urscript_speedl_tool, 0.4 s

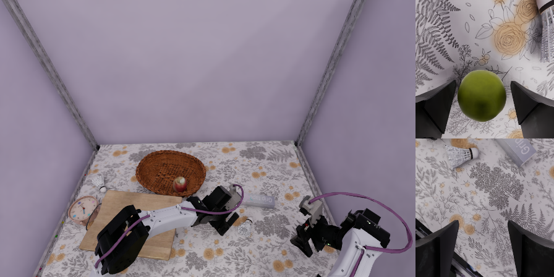R 296 723 272, -51 64 57, 75 2 66, 69. L 40 861 375, 43 83 34, 61 0 -79, 76. Camera 885, -1 71 71, 100 1 0

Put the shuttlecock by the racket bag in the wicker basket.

speedl(in_tool([0.000, 0.000, 0.000, 0.00, 0.00, 0.00]), a=5) # right
rq_move(46) # right
speedl(in_tool([0.024, 0.000, -0.090, 0.00, -0.01, 0.00]), a=5) # left
rq_move(21) # left
